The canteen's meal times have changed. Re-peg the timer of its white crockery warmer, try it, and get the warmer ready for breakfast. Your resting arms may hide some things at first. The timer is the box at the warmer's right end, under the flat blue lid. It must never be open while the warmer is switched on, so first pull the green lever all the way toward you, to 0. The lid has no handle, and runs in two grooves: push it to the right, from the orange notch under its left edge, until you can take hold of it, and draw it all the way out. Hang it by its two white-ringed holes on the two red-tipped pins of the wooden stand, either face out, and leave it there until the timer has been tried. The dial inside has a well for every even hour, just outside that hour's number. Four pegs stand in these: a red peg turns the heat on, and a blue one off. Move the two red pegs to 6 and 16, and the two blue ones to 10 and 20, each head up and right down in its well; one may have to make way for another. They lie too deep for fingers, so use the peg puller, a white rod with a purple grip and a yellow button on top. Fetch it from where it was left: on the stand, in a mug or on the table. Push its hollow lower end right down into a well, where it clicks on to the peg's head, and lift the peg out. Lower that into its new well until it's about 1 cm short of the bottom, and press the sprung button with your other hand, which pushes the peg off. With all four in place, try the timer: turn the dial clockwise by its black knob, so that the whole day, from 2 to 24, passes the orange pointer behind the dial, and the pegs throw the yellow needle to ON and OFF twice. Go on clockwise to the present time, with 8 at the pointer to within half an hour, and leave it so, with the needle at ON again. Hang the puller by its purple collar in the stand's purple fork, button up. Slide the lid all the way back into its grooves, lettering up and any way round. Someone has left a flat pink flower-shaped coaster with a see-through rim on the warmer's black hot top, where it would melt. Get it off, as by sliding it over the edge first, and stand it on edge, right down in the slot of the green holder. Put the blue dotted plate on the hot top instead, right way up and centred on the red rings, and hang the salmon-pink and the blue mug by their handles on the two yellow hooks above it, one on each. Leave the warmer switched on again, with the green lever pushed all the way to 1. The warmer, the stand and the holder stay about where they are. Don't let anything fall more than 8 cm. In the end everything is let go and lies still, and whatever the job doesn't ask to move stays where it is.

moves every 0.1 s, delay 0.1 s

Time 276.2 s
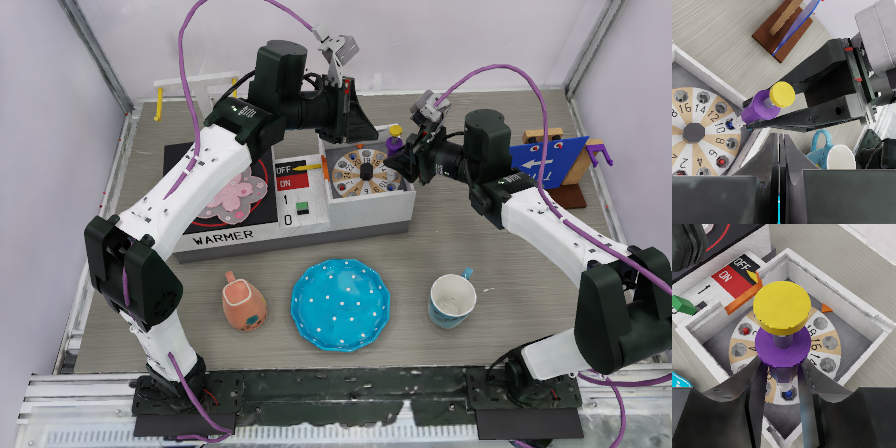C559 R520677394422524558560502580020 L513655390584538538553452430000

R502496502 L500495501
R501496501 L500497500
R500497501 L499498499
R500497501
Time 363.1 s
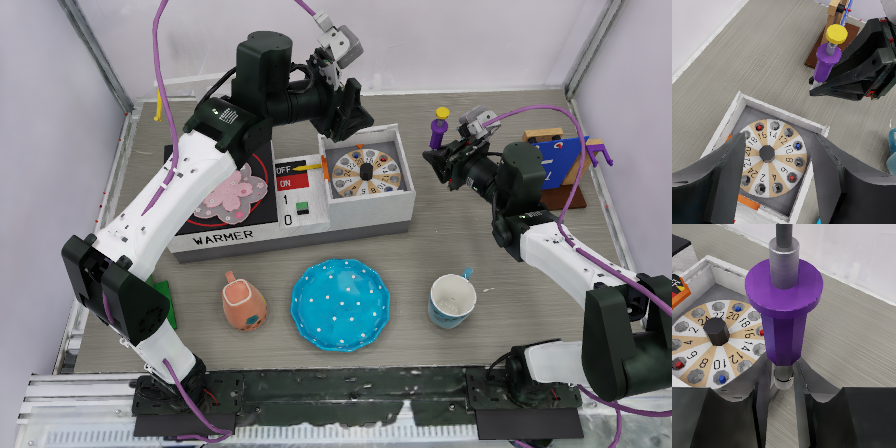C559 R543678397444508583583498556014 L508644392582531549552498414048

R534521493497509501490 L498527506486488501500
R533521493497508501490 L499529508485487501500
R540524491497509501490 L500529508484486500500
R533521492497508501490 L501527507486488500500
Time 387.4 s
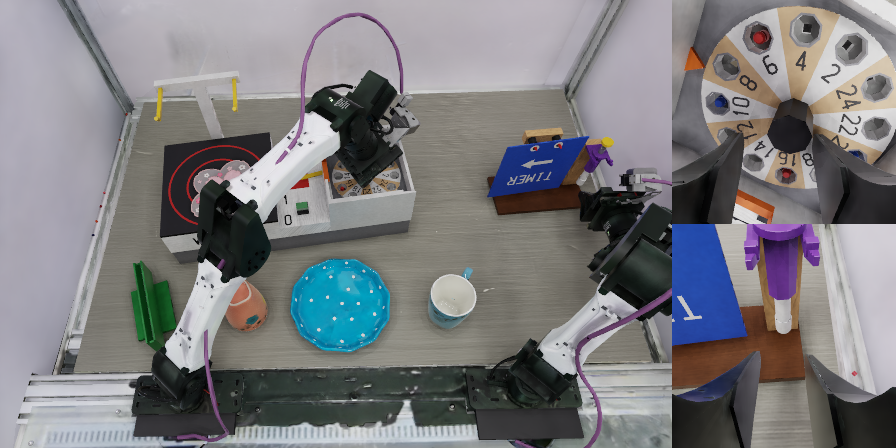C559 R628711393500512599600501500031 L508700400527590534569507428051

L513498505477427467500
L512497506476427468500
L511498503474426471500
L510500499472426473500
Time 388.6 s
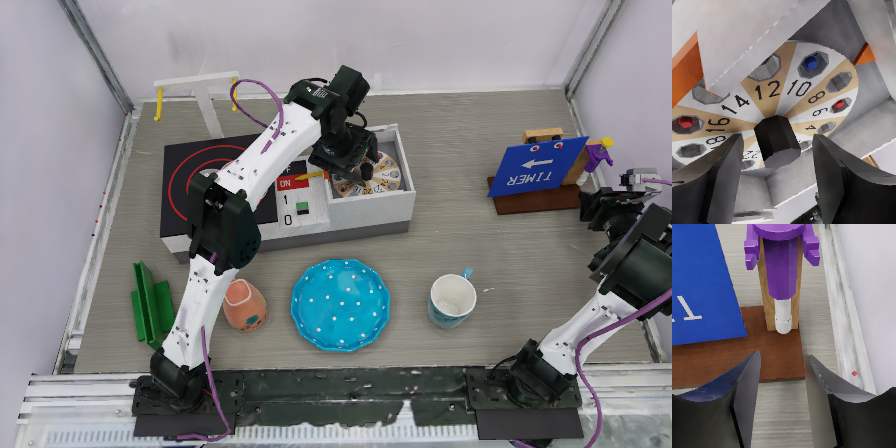C559 R628711393500512599600501500031 L510700402520595525545468583051

L503500498499497499500
L503500499
L503499499
L502499499
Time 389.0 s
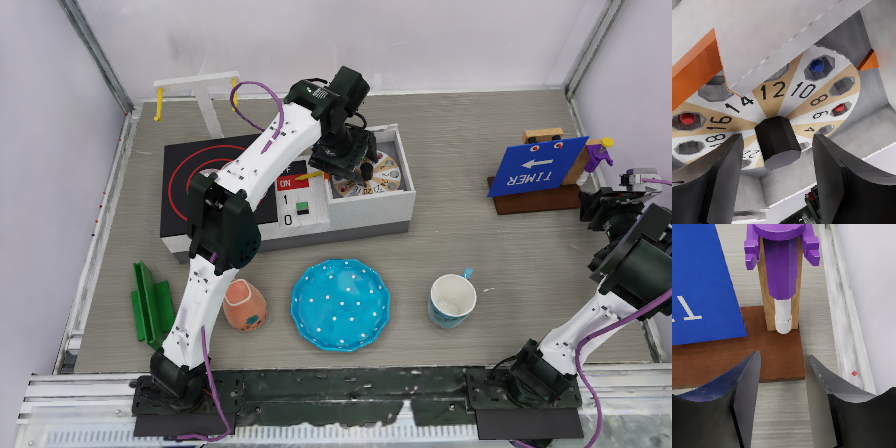C559 R628711393500512599600501500031 L510700402520595525542469585051

L502499499
L502499499
L502499499
L502499499
L502499499
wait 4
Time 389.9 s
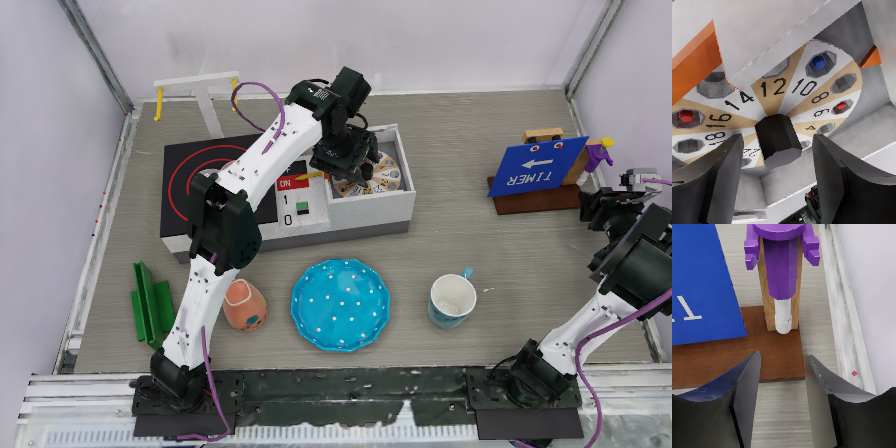C559 R628711393500512599600501500031 L510700402520595525542469585051

L499499502
L499499502
L499499502500499500468
L499499502500499500468
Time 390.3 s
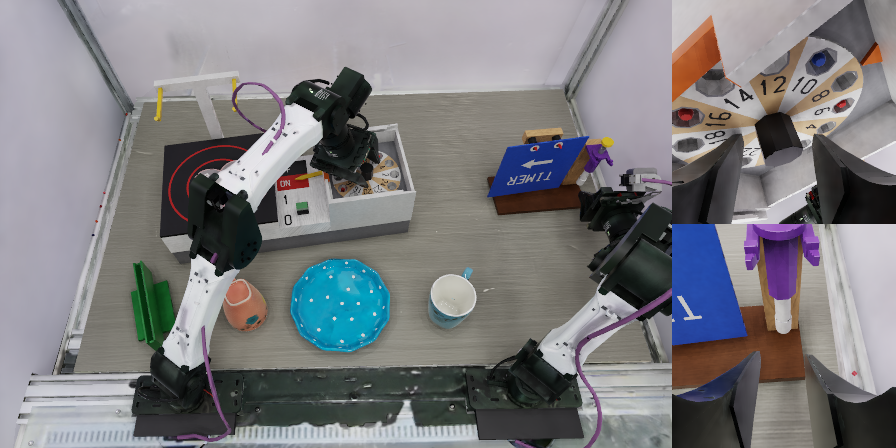C559 R628711393500512599600501500031 L511700402520595525542469585043

L499499502500499500476
L499499503501499499488
L499499503501499499488
L499499502501499499488
L500499502
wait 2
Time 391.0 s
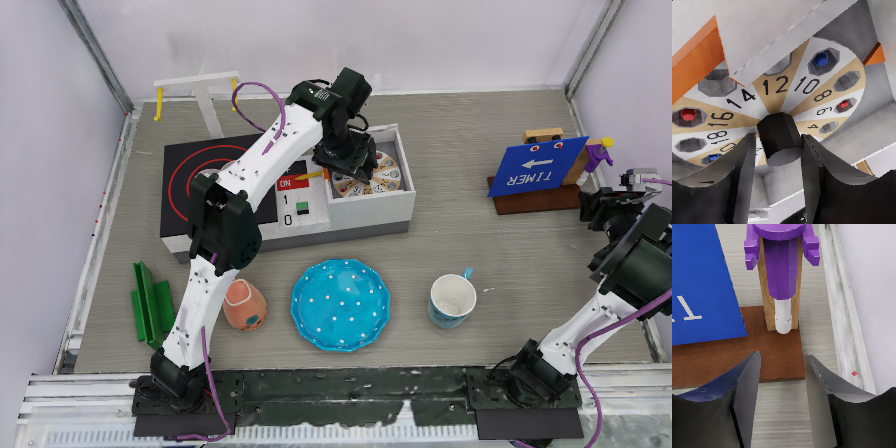C559 R628711393500512599600501500031 L510701401520595524543469585032

hold
L501499502505513502490
L501499502510525505490
L501498502517545509490
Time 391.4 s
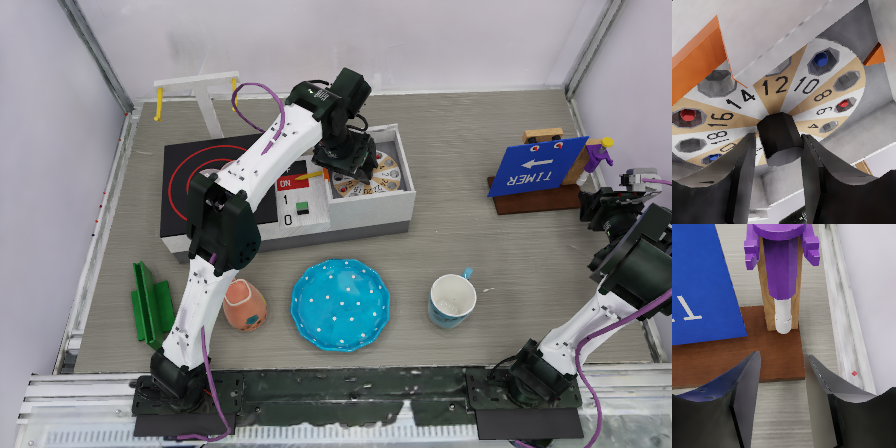C559 R628711393500512599600501500031 L510701401522595524545468583032

L501498503524560514490
L501498503529571518490
L501498504532576521490
L502499504533577524490
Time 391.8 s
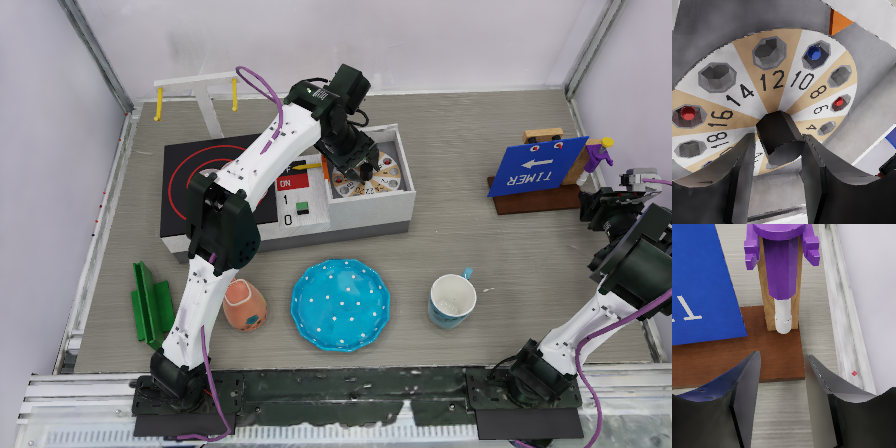C559 R628711393500512599600501500031 L511700401527592529583462541033

L502499504534578526490
L502499504533577528490
L502499504532576529490
L501500504530576531490
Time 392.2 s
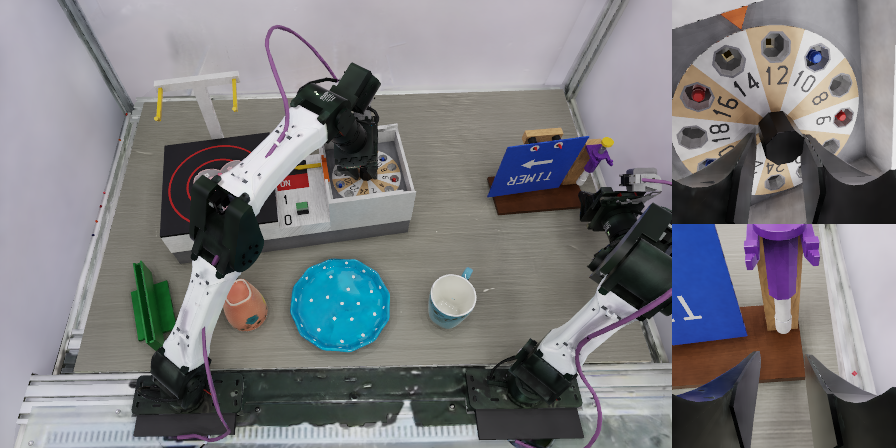C559 R628711393500512599600501500031 L511700401531589534593480469030

L501500503529575532490
L501500503527575533492
L501500503525575534493
L501500502523577535493
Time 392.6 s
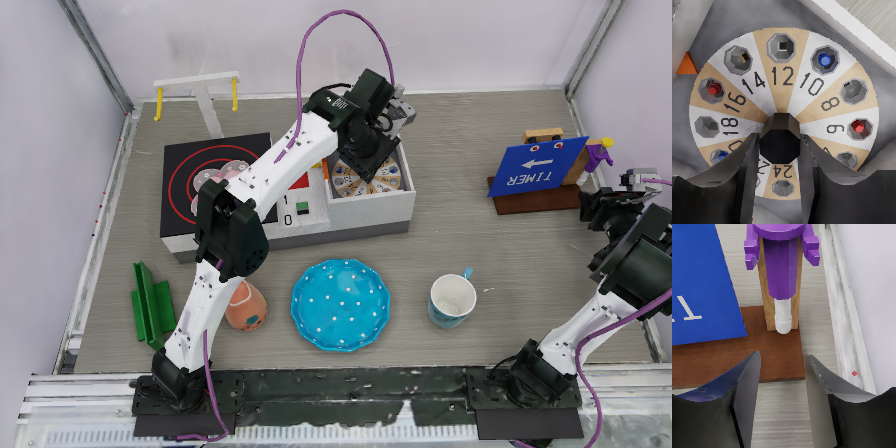C559 R628711393500512599600501500031 L511700401532589534554512417029

L501501502523578537492
L501501502521580537490
L500501501520581538489
L500502501519583537488
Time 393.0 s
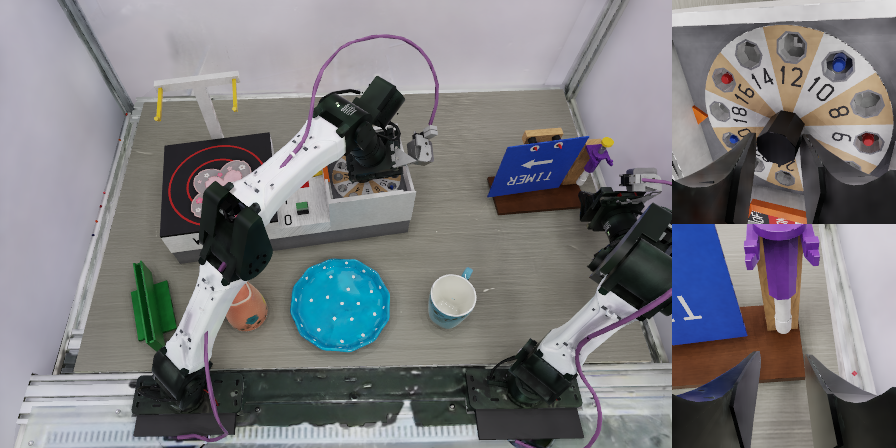C559 R628711393500512599600501500031 L511700401529591529486534407032

L499502501517583536488
L499502501514576532490
L499502501512568528490
L499501501508548520490
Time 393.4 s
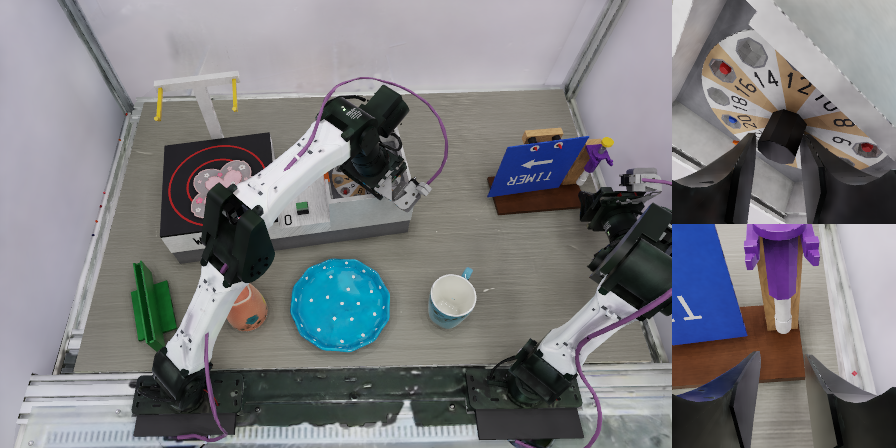C559 R628711393500512599600501500031 L511700401522595523423531444032

L500501500505530513490
L500501501503517508490
L499501501502510505490
L499501501501507504490
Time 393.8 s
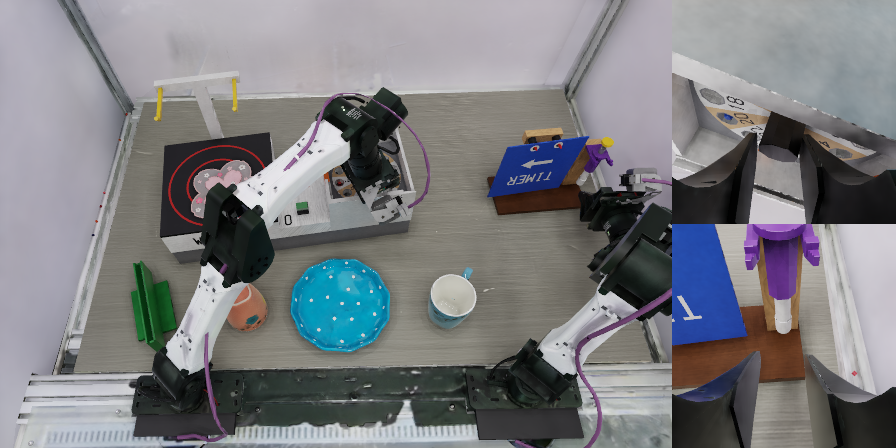C559 R628711393500512599600501500031 L511700401519596522410526464030

L499501501501505503490
L499501501501503502490
hold
hold
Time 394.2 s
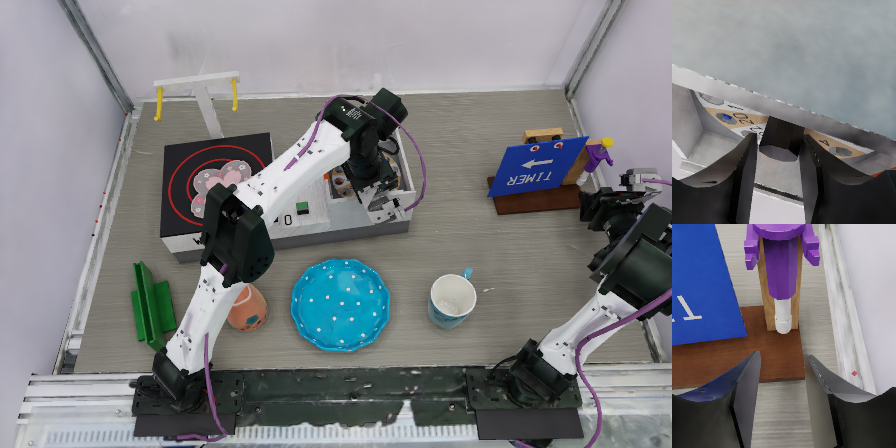C559 R628711393500512599600501500031 L511700401518596522408524468030

hold
hold
L500501500500499500522
L500501500500499500522
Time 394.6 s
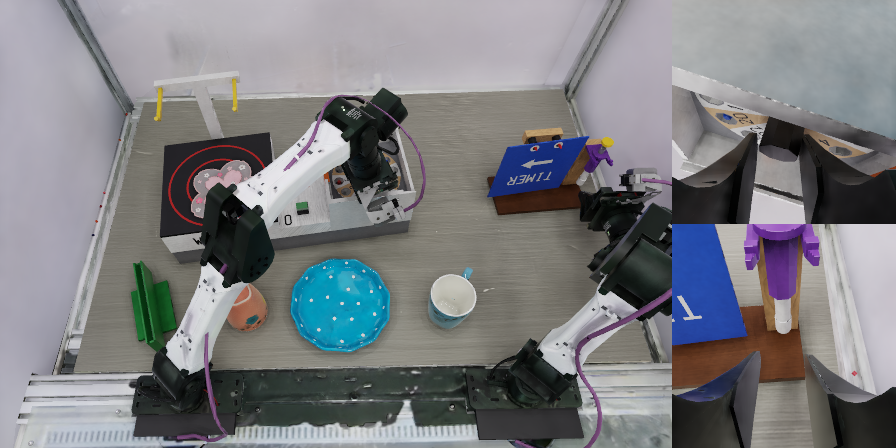C559 R628711393500512599600501500031 L511700401518596522408524469032

L500501500499499500519
L499502498
L499502498
L499502498
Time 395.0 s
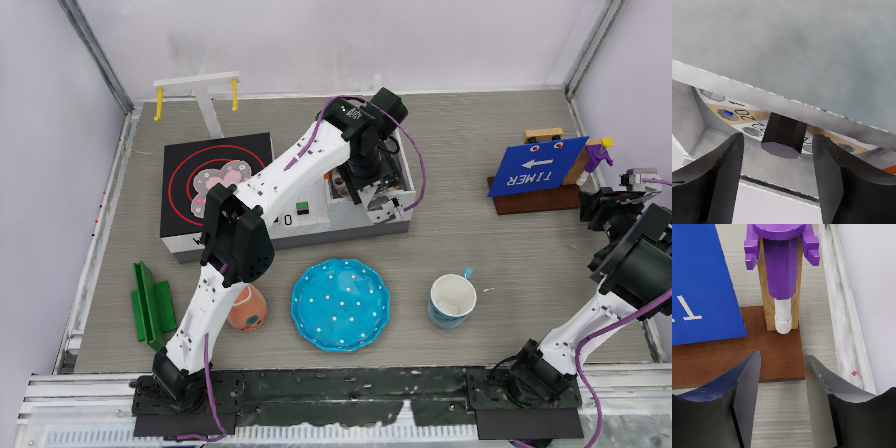C559 R628711393500512599600501500031 L511700402518596523408524469051

L499502498
L499501497
L499500497
L500499497498488496500
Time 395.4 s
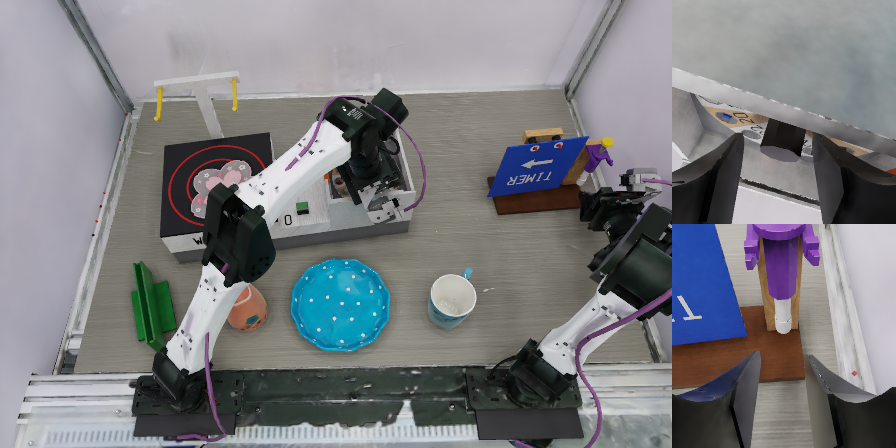C559 R628711393500512599600501500031 L510700402517596523408523469051

L501500499497475491500
L501500500495456483500
L503500501494443477500
L506498502492433472500
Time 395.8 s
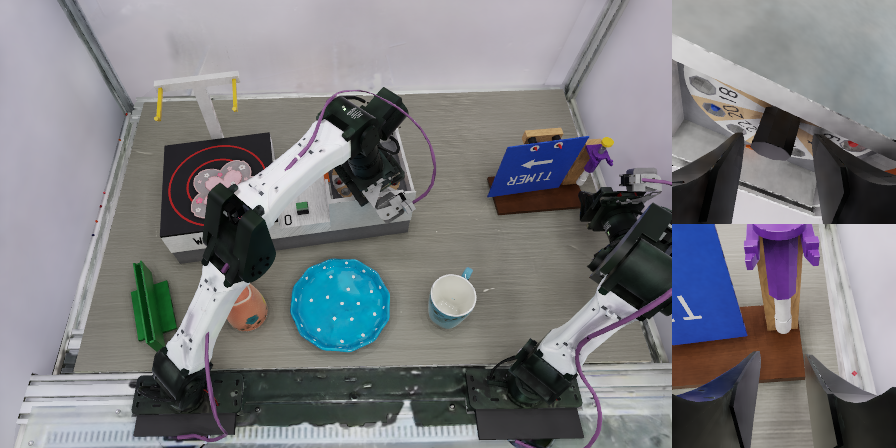C559 R628711393500512599600501500031 L509700401518595524424529442051

L508498503491429469500
L508498503489427467500
L508499504488426465500
L508500504485426465500
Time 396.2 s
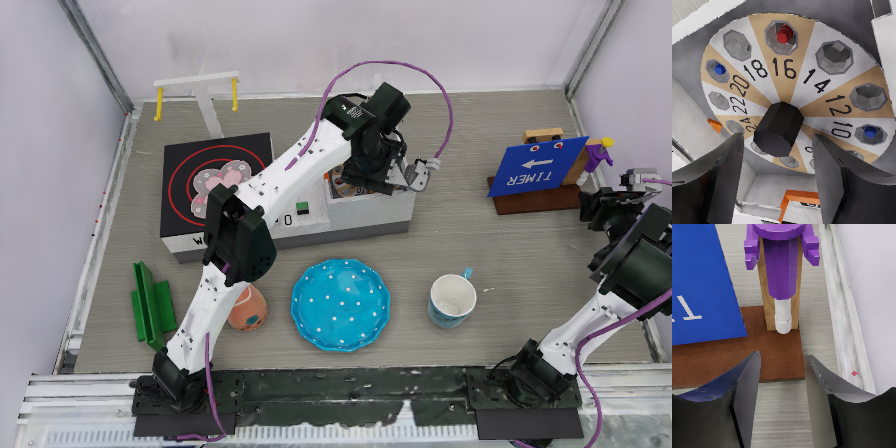C559 R628711393500512599600501500031 L509700401524592530483535408051

L508501504483426464500
L510501503481427463500
L511501504480427464500
L511500505482435468500
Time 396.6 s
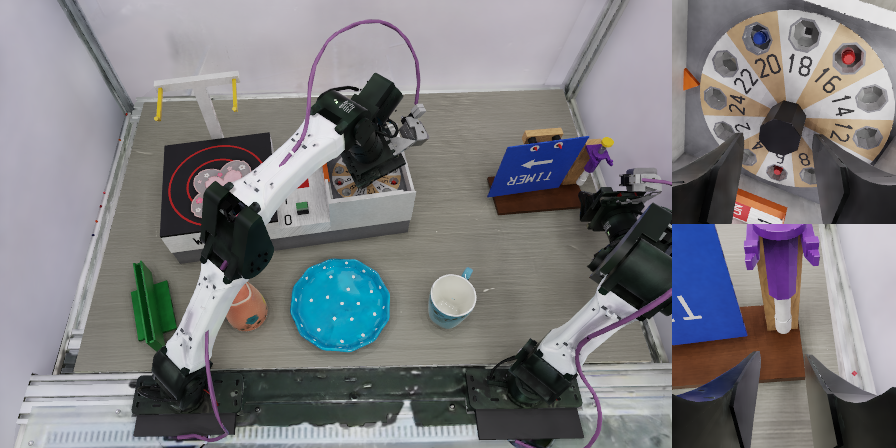C559 R628711393500512599600501500031 L509700400527590534554515417051

L510499506484443472500
L510497506490461479500
L510496507495476485500
L509496506499487490500
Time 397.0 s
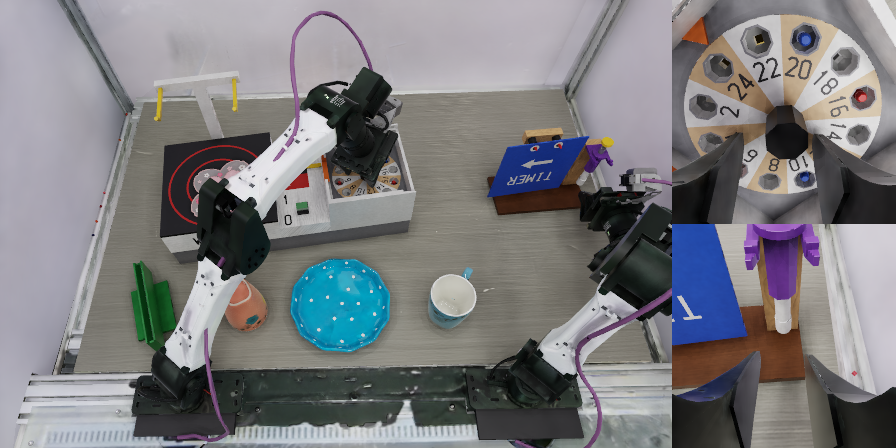C559 R628711393500512599600501500031 L509701400528590534586493449051

L508497506501494493500
L507497506502496495500
L506497505502498496500
L505497505502499497500
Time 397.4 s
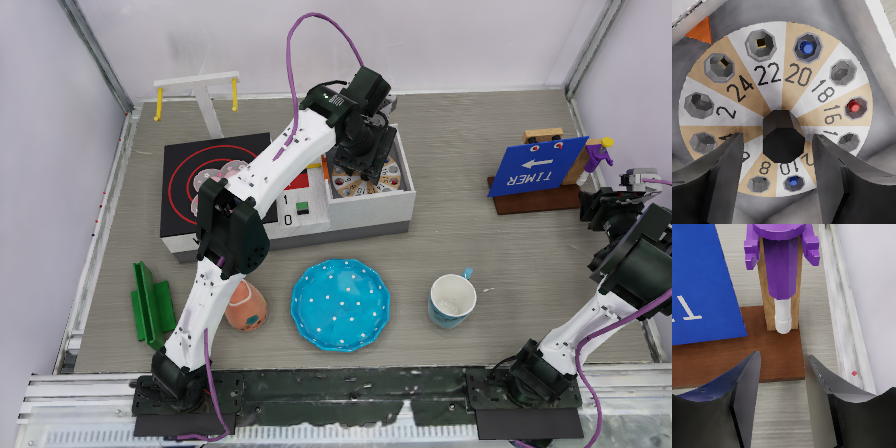C559 R628711393500512599600501500031 L511701401529589535588490454051

L503498504
L501498502
L500498501
hold
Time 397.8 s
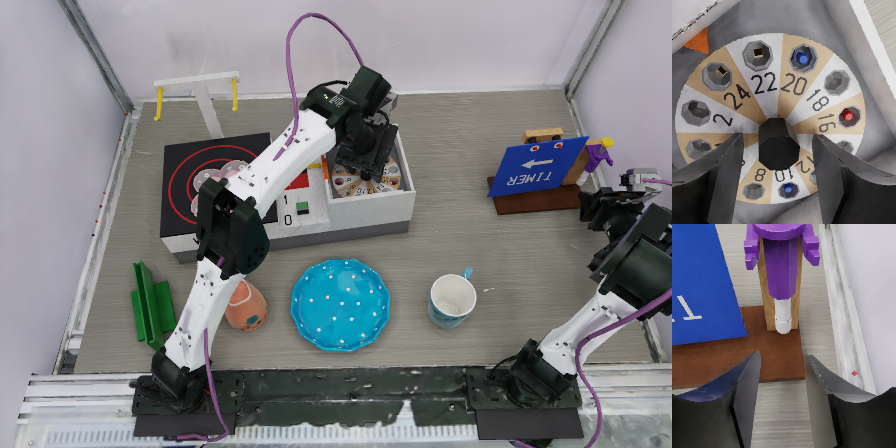C559 R628711393500512599600501500031 L512700402530588536588488454051

hold
hold
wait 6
L499499500500500500469
L499499500500500500469
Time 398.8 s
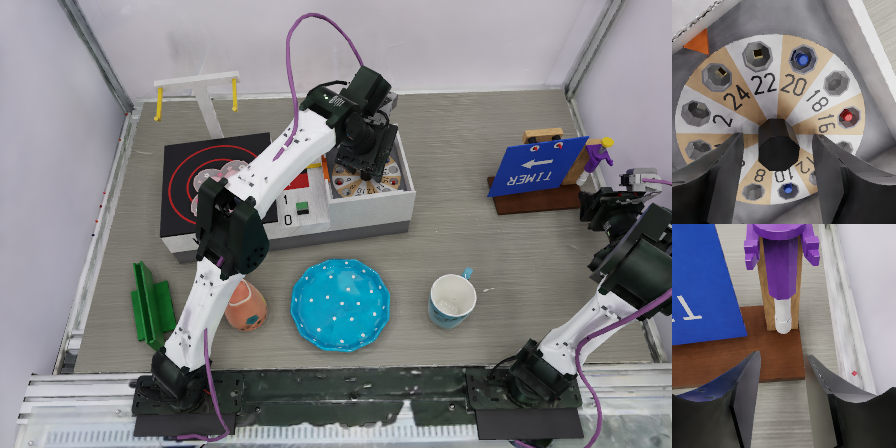C559 R628711393500512599600501500031 L512700402530588536588488454043

L499499500500500500476
L501498499500500499491
L501499499500500499491
L501499499499500499491
L501499499
hold
L501499499
hold
L501499499504510503490
L501499499507521508490
L501499499513538516490
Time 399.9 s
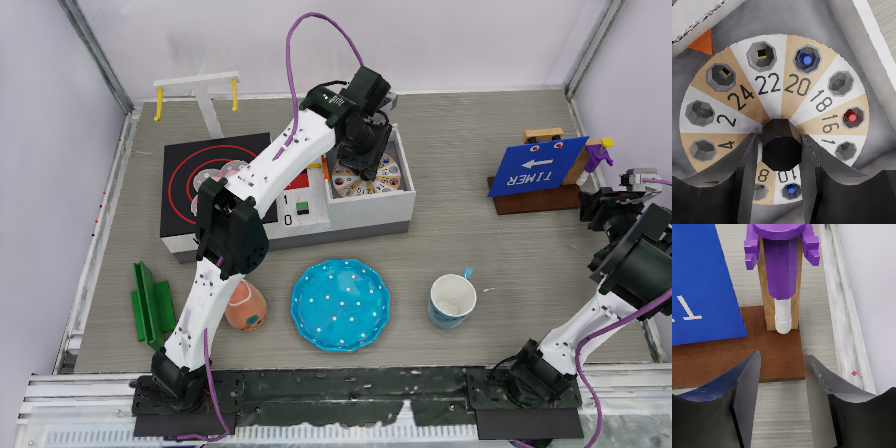C559 R628711393500512599600501500031 L511700402531588536586490450029

L501499499519551522490
L499499501522559528490
L498499501523564531493
L499499500523568533493
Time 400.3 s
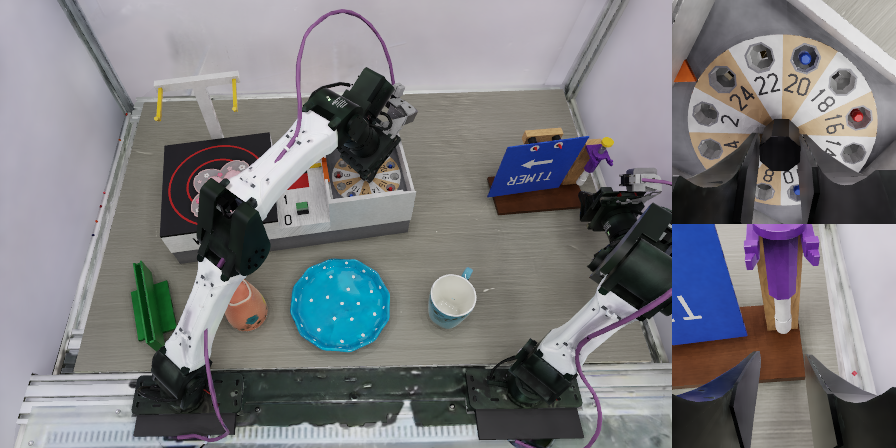C559 R628711393500512599600501500031 L512701402534588532556508417028

L498499500524571536492
L497499500524573537491
L497500501524575538490
L496501501523576538489
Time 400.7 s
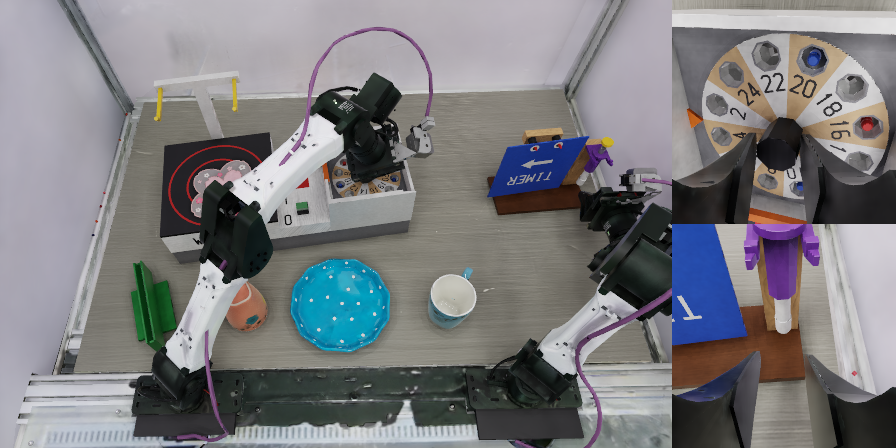C559 R628711393500512599600501500031 L512700401533591526495530405033

L495501502522576537488
L495501503519568533487
L495501503516561529490
L496500504513542522490
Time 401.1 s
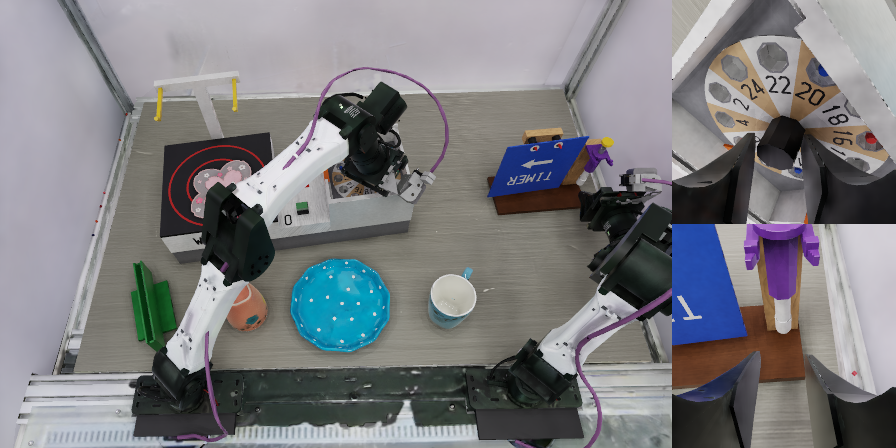C559 R628711393500512599600501500031 L512701400527594520434533433033

L496500504510527516490
L497500505508515511490
L498500505507509509490
L498499505507506507490
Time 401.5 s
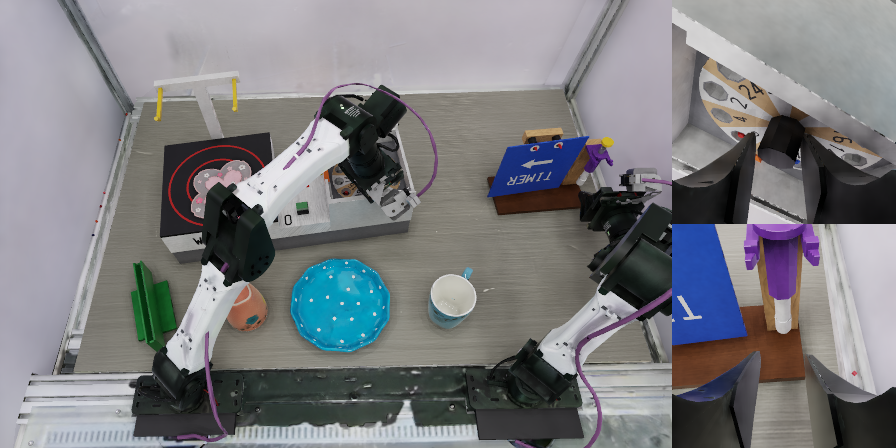C559 R628711393500512599600501500031 L511701400524595518419530449032

L498500505506504507490
L498499505506503506490
L498499505504501504490
L498499505503500502490
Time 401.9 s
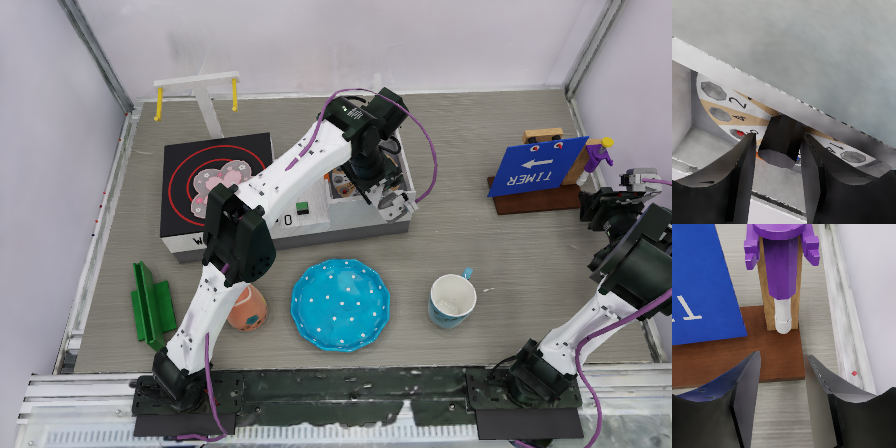C559 R628711393500512599600501500031 L511701400520596521415527454032

L498499505
L498499504
L499499504
L499499503
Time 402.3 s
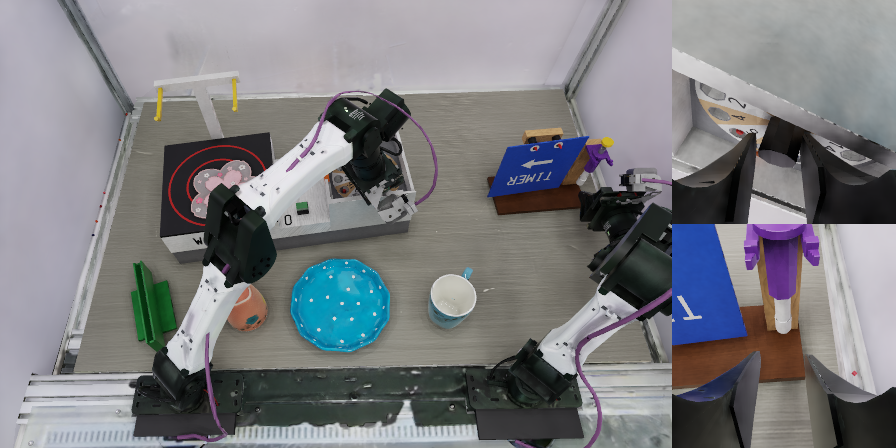C559 R628711393500512599600501500031 L511701400519596521415527455032

L500499503
L501499502
L501499502
L501499502
L501499502
L501499502
L501500502
L501499502
L501500502
L501499502
R488494494498502501500 L501500502501499499520
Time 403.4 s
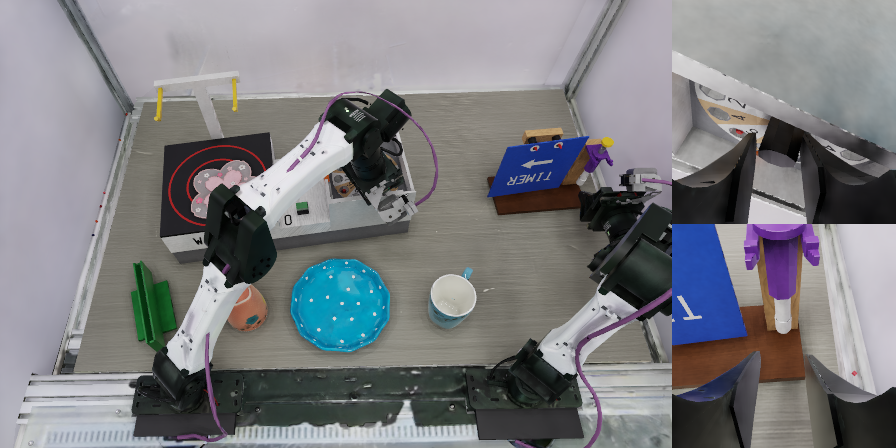C559 R628711393500512599600501500031 L511701400519596522415527455032

R476489487496505503500 L501500502501499499520
R471486484495506503500 L501500501500499499518
R464484483493507505500 L498504492495500501500
R463491482491508508500 L496506488494501501500
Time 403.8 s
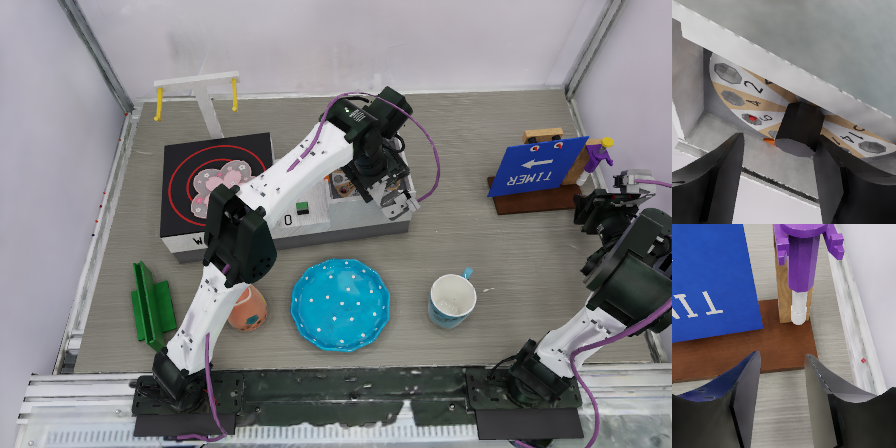C559 R621706390504514599600500496031 L512699404519594529416531456051

R471505484490507510500 L497506488494501501500
R471513483487507512500 L497492489497501499500
R472517484485508514500 L497476490500501496500
R466518483483508517500 L498462492504501494500
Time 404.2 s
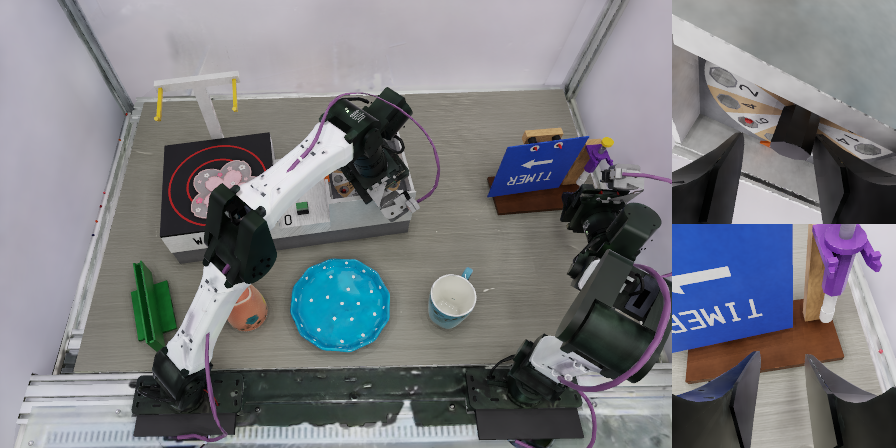C559 R613704386508521597599506490032 L512699403519594527416530455051

R464513483483508517500 L499448493507501491500
R467513484482509518500 L488452493506494492500
R469514486480510519500 L477463493503486493500
R471507490480511519500 L467477493500479495500
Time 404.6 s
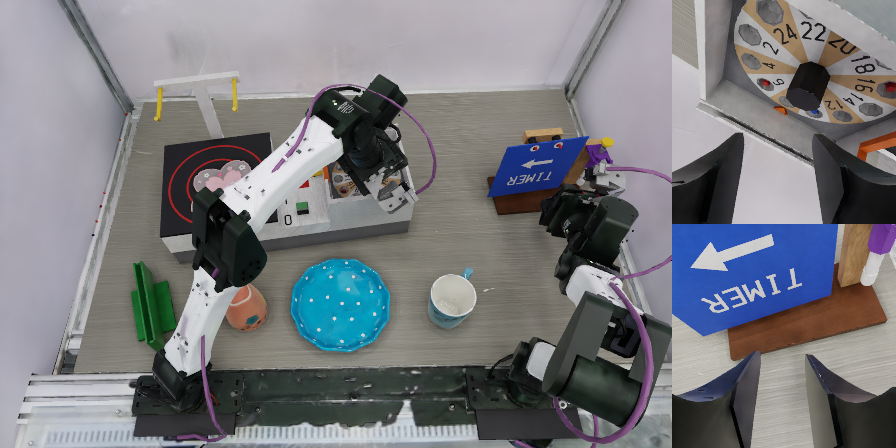C559 R601706382508536593597518484032 L510686401525591533420539454051

R474496494481512518500 L461486496499475496500
R476489496482513518500 L458490498499473497500
R476487495481514517500 L457491498499472497500
R476487494480516517500 L458491498500472496500
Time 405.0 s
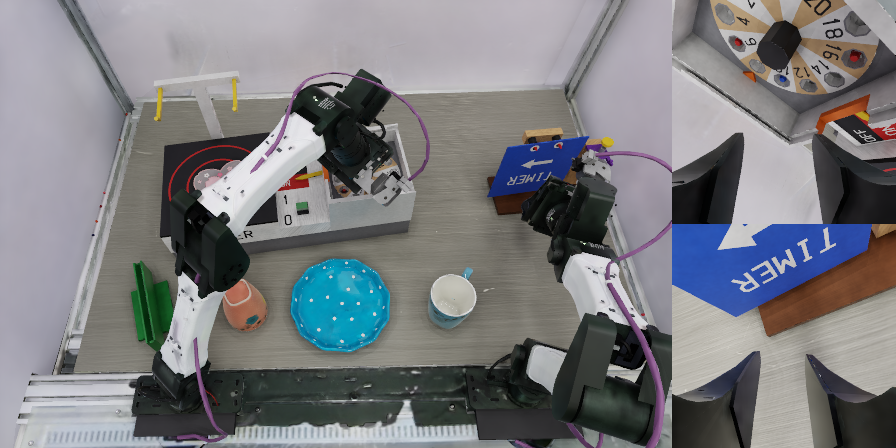C559 R592704382509552585591530473032 L499684400519591536434539436051

R475487494479517516500 L458493497500472496500
R477488495478519515500 L458497497501472496500
R478489494477521513500 L459499498501472496500
R481488496477524510500 L460503499502472496500
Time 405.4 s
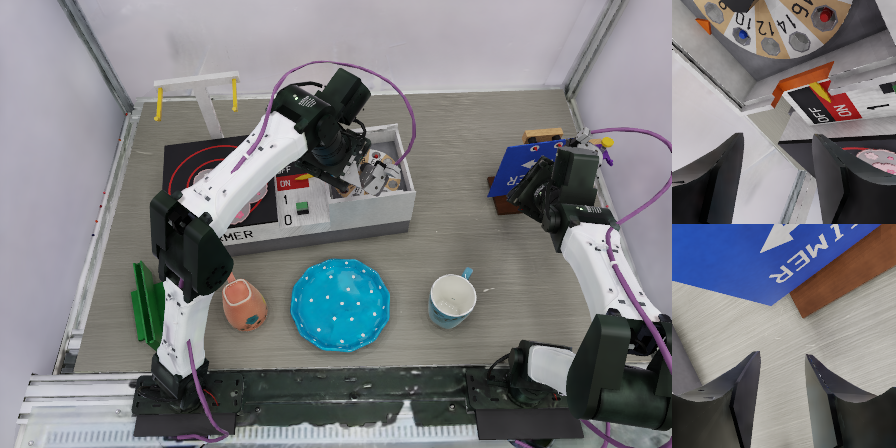C559 R584698384510567574582536456032 L486685398512592536453538420051

R483487497477525508500 L461505501503472495500
R487489499478527504500 L462509501503472495500
R490491499479528501500 L462510501503472495500
R492494500480529497500 L463512502504472495500
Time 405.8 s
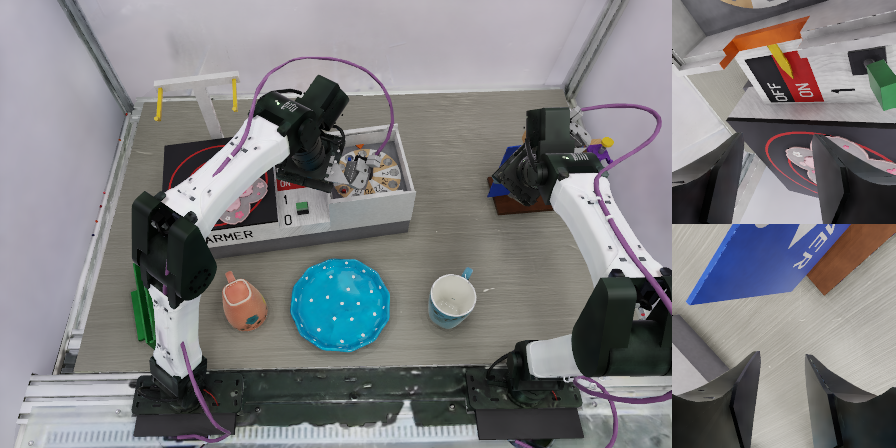C559 R577693389518580557569531435032 L474689396504593536477536410051

R495495501482530494500 L464515502504472495500
R501497496486523494500 L475509503505479496500
R504499497488523491500 L487501505505487497500
R505500498489523489500 L497494507506494498500
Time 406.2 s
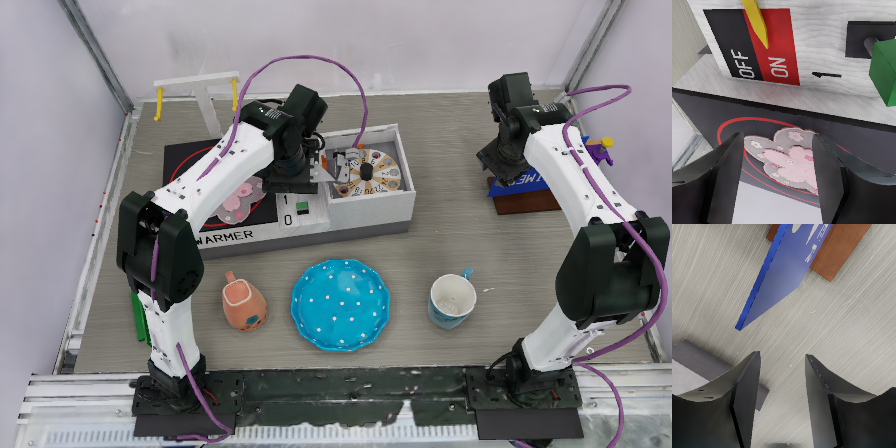C559 R574693392531586540554519418032 L465695395498593536498536407051

R504499506491523486500 L500493506505497499500
R503502508492522484500 L500493505505498499500
R507502498493517486500 L499493504504499500500
R510499496495515486500 L500494504504499500500
